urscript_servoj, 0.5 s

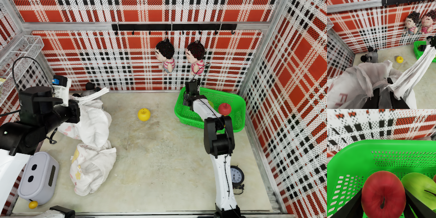R joints 10 139 114 -22 18 18, 623 -254 69, 68 -20 -70, -28 -96 0, 62. L joints -15 67 86 -49 -6 -2, 329 241 381, 86 -12 -49, -14 -99 -1, 16. Camera -121 -64 889, 64 -1 -77, -1 -100 0
servoj([0.1696, 2.4330, 1.9977, -0.3926, 0.3178, 0.3194]) # right
rq_move(83) # right
servoj([-0.2559, 1.1610, 1.5042, -0.8565, -0.1119, -0.0368]) # left
rq_move(212) # left

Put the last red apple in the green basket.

servoj([0.1672, 2.4624, 1.9528, -0.3149, 0.3390, 0.3291]) # right
rq_move(112) # right
rq_move(255) # left
